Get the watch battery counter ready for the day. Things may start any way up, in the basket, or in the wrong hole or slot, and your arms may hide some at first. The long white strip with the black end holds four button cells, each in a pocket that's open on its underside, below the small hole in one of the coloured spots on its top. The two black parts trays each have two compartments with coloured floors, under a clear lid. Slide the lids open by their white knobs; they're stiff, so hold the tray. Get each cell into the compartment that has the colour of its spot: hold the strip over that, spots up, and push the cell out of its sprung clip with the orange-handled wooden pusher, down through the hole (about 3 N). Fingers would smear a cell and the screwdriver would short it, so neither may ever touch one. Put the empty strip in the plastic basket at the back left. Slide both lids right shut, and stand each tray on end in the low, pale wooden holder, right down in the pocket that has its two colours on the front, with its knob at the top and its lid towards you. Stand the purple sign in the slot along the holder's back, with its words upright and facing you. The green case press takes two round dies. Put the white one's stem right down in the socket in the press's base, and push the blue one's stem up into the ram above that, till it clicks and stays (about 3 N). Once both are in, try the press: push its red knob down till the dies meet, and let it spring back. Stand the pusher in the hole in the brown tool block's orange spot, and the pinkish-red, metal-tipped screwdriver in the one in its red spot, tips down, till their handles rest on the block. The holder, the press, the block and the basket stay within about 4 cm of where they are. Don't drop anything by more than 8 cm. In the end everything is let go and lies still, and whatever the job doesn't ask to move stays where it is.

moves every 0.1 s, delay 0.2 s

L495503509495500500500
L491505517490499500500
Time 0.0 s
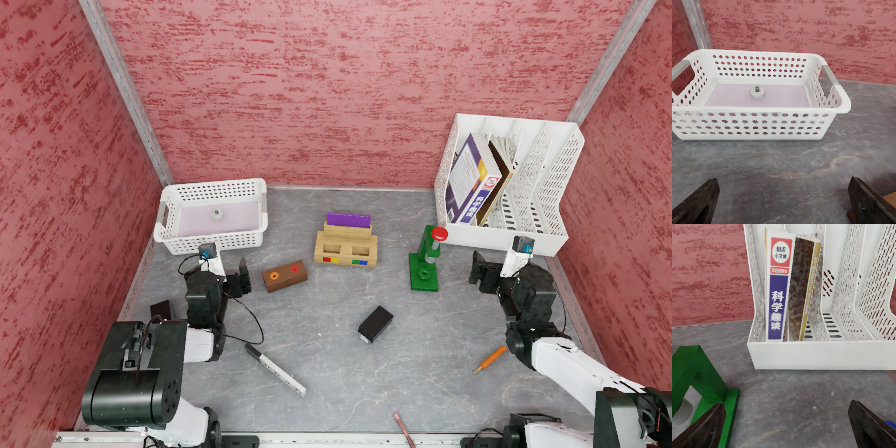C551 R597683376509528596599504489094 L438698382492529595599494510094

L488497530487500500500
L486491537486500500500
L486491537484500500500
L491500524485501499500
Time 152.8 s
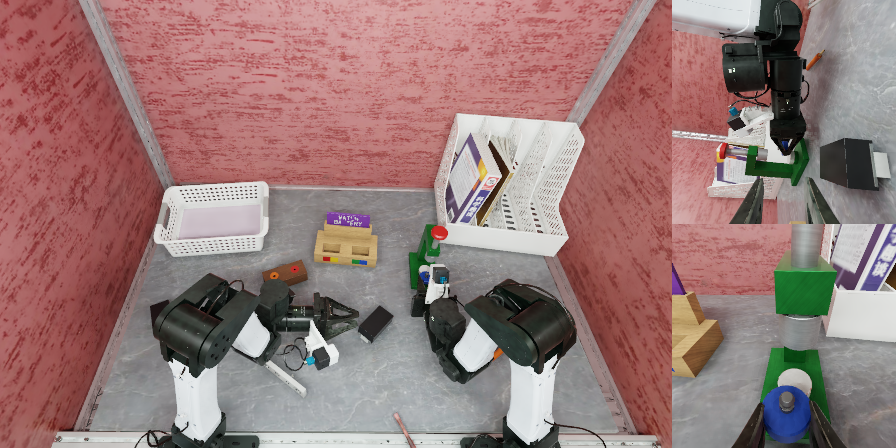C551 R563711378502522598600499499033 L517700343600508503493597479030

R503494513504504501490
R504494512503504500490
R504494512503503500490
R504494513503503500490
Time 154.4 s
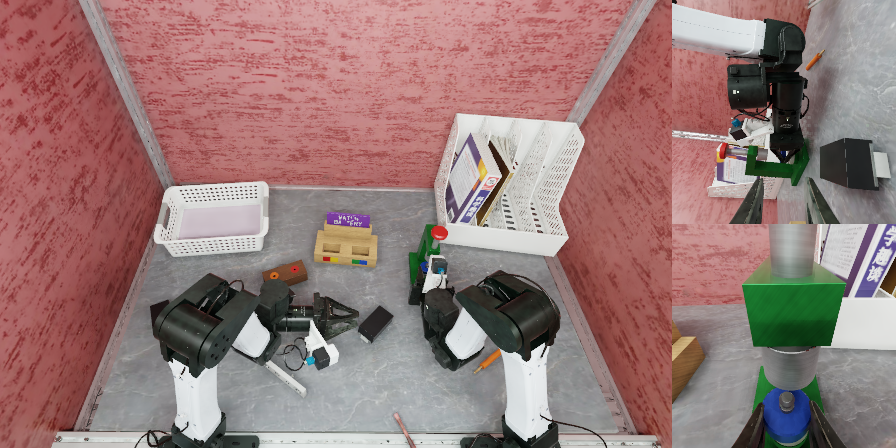C551 R564712386508518598600500492033 L517700343600508503493597479030

R500494504
R500494504
R501494504
R500494504
R500495503
R501496502
R501496502
R500497502
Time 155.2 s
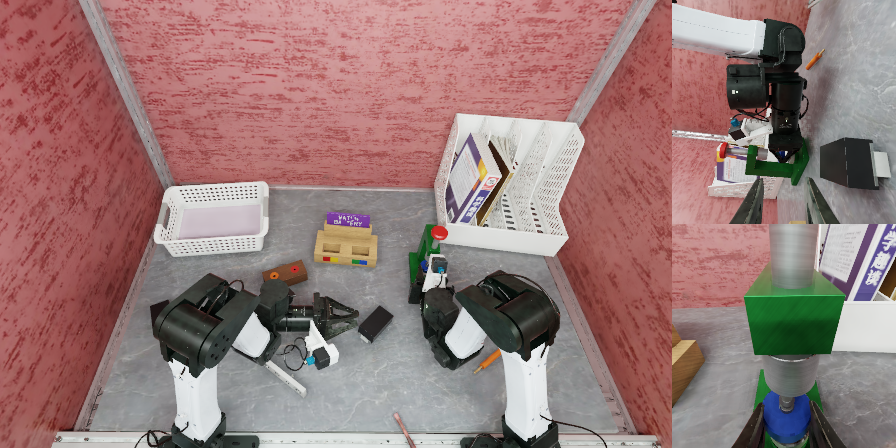C551 R564711386509517598600500491033 L517700343600508504493597479030

R500497502
R501497502
R500496502
R500496502
R500497502
R500497502
R501497502
R501496502
R501496502500500500490
R501495502
R501491502
R502487503
R501486503
R501486503
R500491502
R500492502
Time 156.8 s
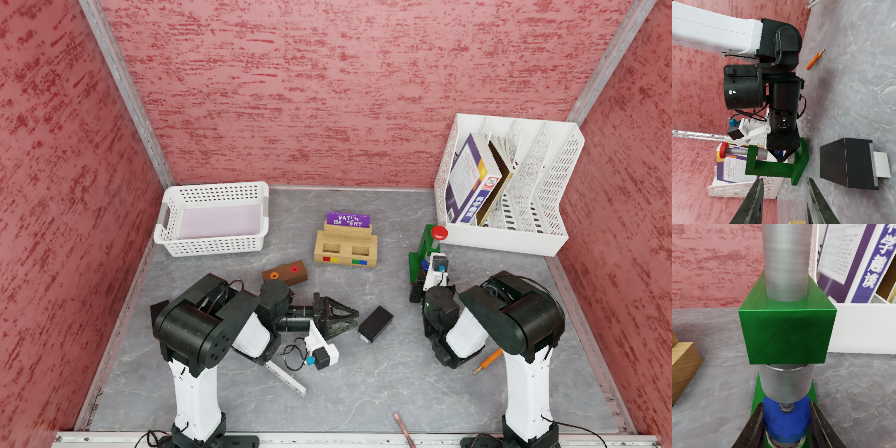C551 R565710386509518598600499491033 L517700343600508504493597478030

R499492502
R499491502
R499491502
R499490502
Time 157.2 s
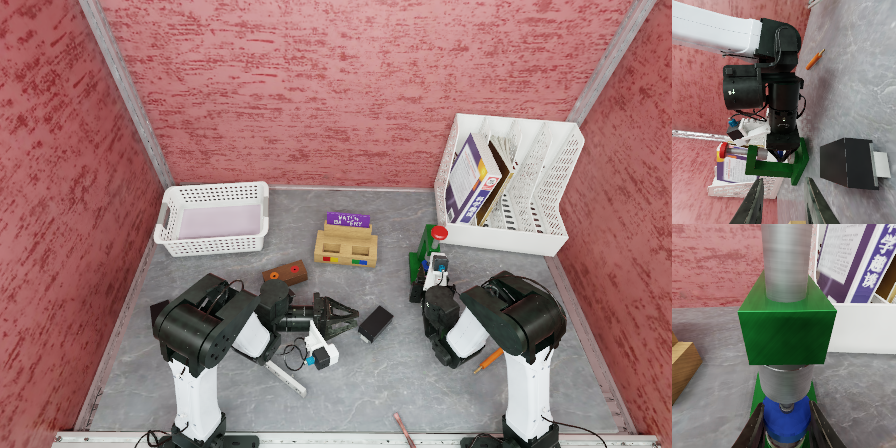C551 R565711386510518598600499490033 L517700343600508504493597478030

R499490502
R499490502
R499490502
R499490502
R499491502
R500494502
R500494502
R499494502
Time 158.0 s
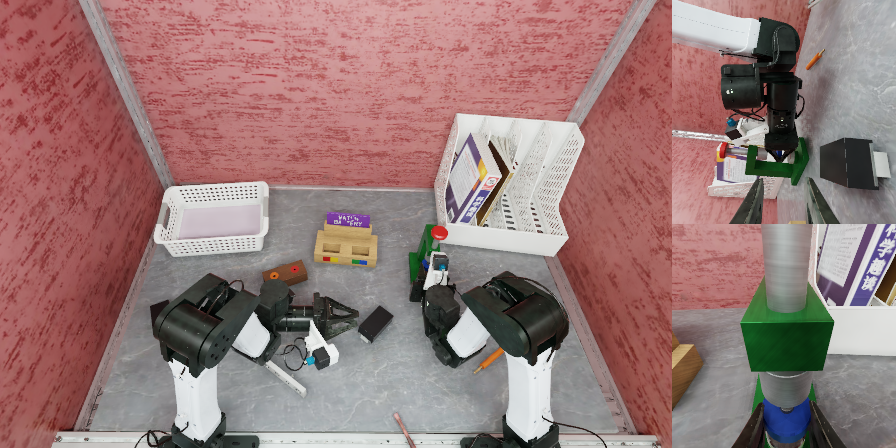C551 R565710386509518598600499491033 L517700343600508504493597478030

R499494502
R499494502
R499494502
R499494502
R499494502
R499494501
R499495501
R499498501
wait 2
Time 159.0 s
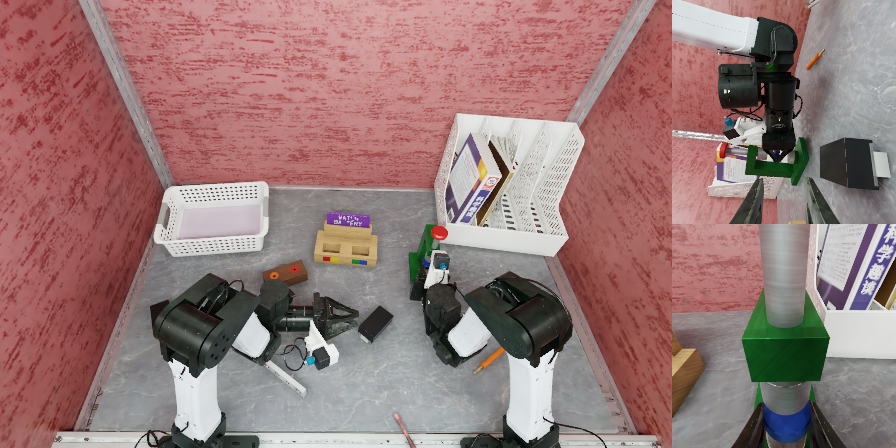C551 R565708387509517598600500491033 L517700343600508504493597478030

R500497501
R500494501
R500492500
R499491500
R499492500
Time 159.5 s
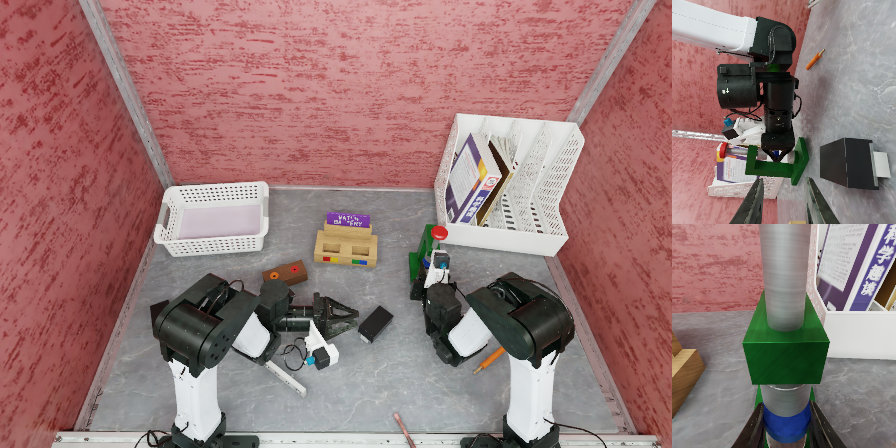C551 R565707387509517598600500491033 L517700343600508504493597478030

R499495500
R499492500501500501490
R499490501503500502490
R499490501503500502490
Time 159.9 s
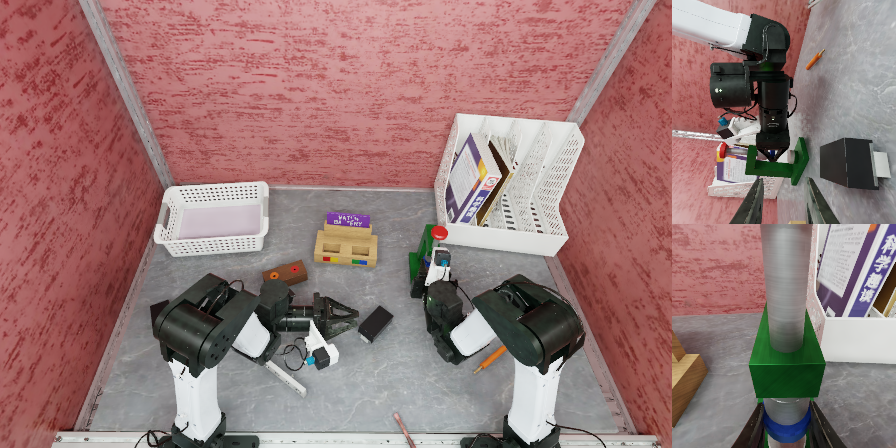C551 R564705387509518598600500491033 L517700343600508504493597478030

R499487501505500503490
R499484502506500503490
R499483502506500504490
R499480502508500504490
